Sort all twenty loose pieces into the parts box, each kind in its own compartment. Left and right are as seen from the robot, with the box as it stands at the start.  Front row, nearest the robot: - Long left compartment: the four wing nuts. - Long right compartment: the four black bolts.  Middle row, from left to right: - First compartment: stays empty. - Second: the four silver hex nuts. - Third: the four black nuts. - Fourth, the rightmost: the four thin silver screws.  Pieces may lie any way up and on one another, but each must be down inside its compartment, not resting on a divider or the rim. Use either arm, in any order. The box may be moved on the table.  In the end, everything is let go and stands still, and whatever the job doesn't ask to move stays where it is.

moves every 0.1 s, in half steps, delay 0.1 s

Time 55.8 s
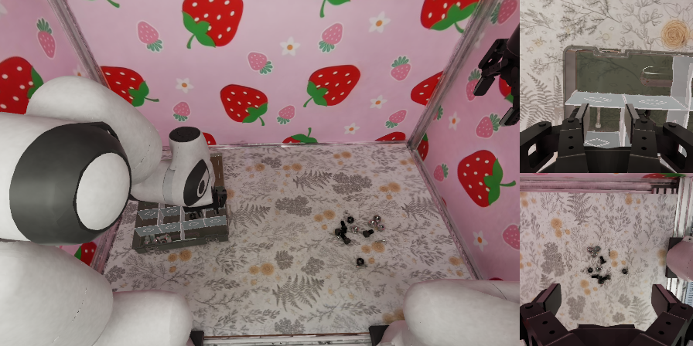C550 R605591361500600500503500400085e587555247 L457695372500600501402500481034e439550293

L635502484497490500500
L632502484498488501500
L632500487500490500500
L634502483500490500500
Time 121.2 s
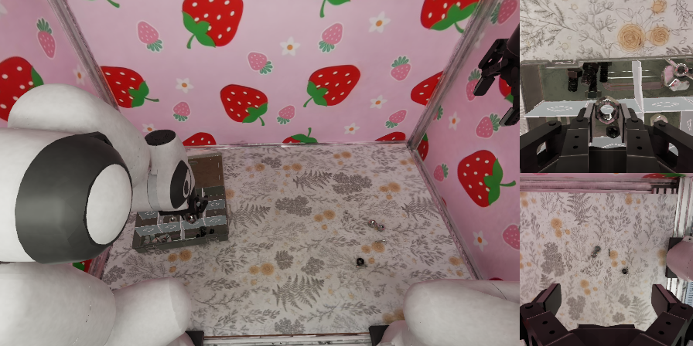C550 R605591361500600500503500400085e587555247 L437694370500600500401500490022e439549288

L407512536500494500490
L446526525
L470538513
L492544503
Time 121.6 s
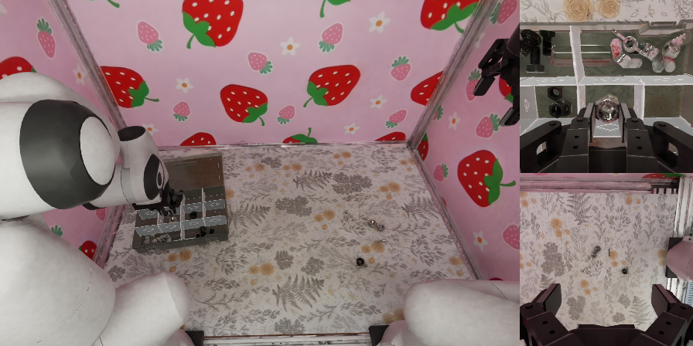C550 R605591361500600500503500400085e587555247 L420698376500600500401500487022e431551298

L495540504
L494526502
L496516501
L496504501500496500514
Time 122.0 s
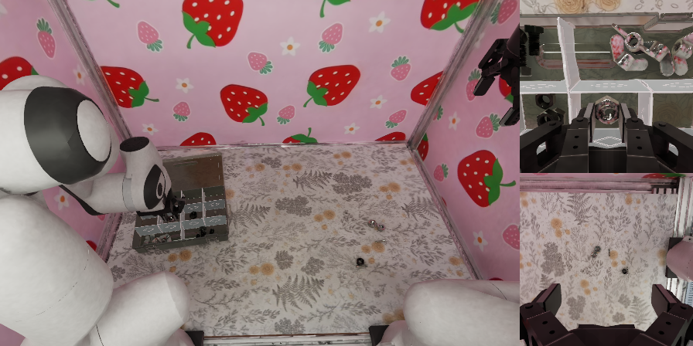C550 R605591361500600500503500400085e587555247 L420706376500600500401500487022e427554306

L497498500500496500505
L496498501500498500505
L497498500
hold
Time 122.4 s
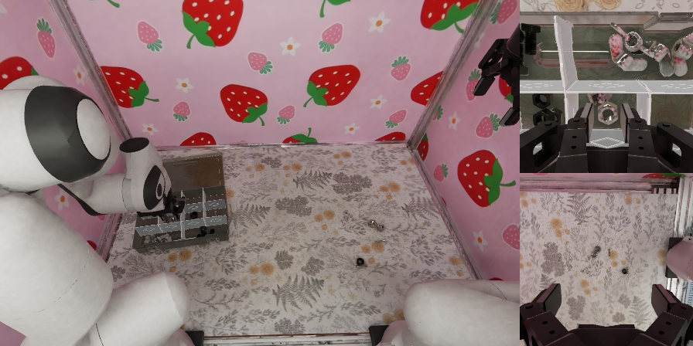C550 R605591361500600500503500400085e587555247 L420706376500600500401500486027e426554307

hold
hold
hold
hold
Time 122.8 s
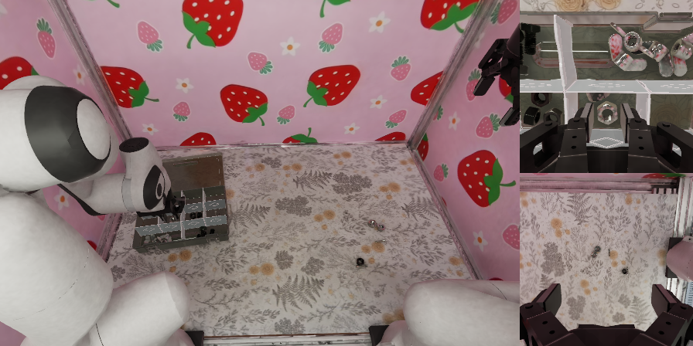C550 R605591361500600500503500400085e587555247 L420706376500600500401500486027e426554306

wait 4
L499486498
L499474498
L512452499
L526444498500496500500
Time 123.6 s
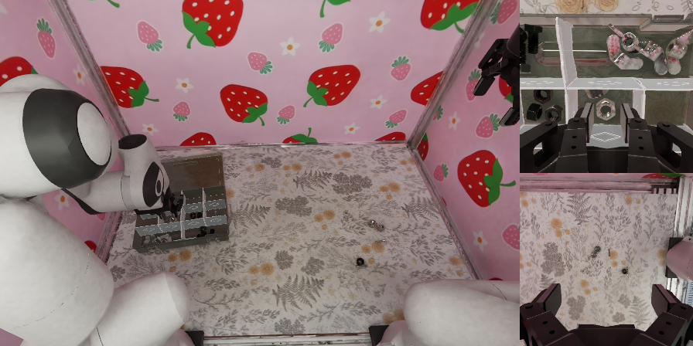C550 R605591361500600500503500400085e587555247 L419702376500600500401500485027e429552303

L560458497500488500508
L585480497500484500508
L618502497500480500506
L627502500500474500500
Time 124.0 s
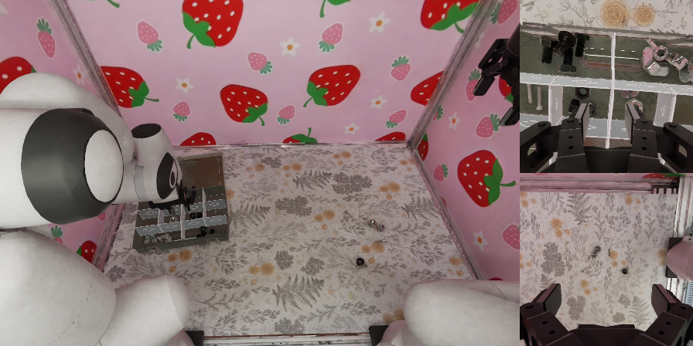C550 R605591361500600500503500400085e587555247 L433695375500600500403500477035e436550295

L634500500500474500500
L634502500500474500500
L630504501500474500500
L630504501498474501500
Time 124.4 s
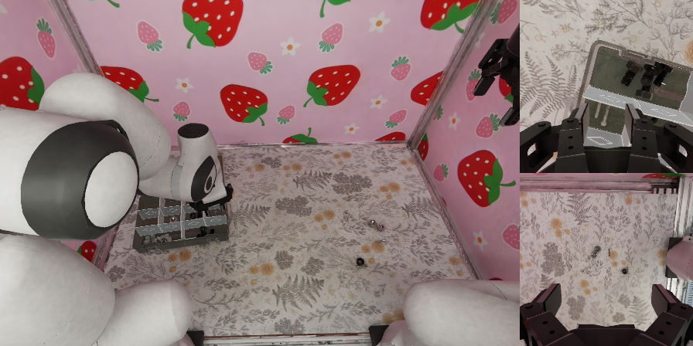C550 R605591361500600500503500400085e587555247 L461695375500600500409500458035e440551296

L631502502498474501500
L632500504500474500500
L632502504500474500500
L630504501500474500500
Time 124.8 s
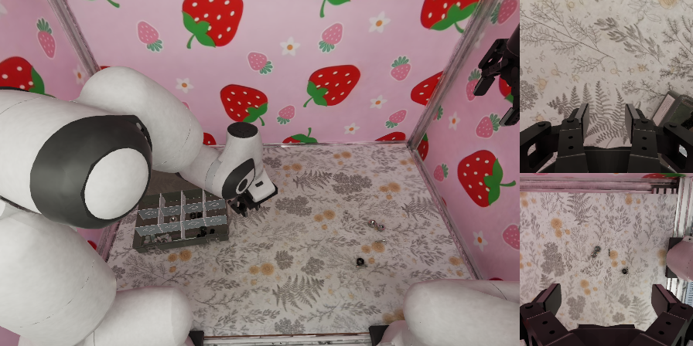C550 R605591361500600500503500400085e587555247 L489695374500600500419500441035e443553303

L631502502500474503500
L632502504501476502500
L632502504501474502500
L631504505500474500500
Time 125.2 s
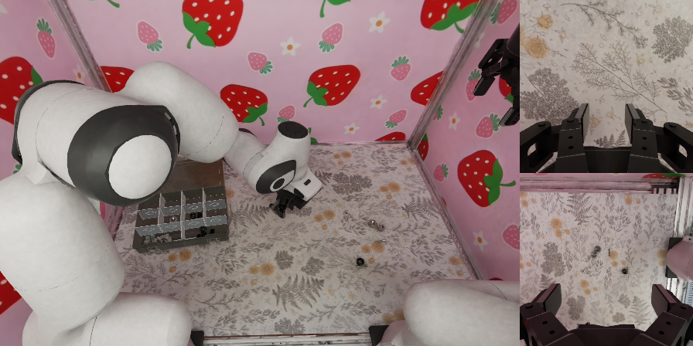C550 R605591361500600500503500400085e587555247 L518695373500600500431500427035e449558314

L630504503498474501500
L632502507500474500500
L632504507501474502500
L632506504501474502500
